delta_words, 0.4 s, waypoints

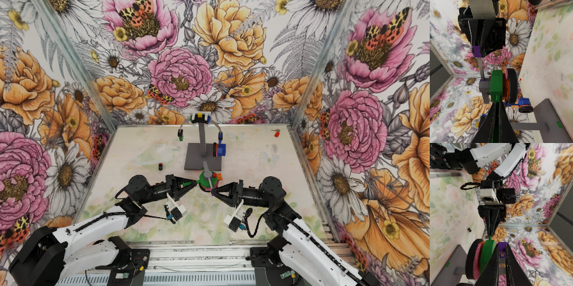R 2 604 288, -99 1 15, -1 -100 3, 11. L -84 640 339, 97 -2 26, 2 100 0, 7. Camera 887, 0 77 64, 100 0 0

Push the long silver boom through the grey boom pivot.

R right 1 down 4 away 7 cw 2 close 11 L right 7 near 9 cw 2 close 7
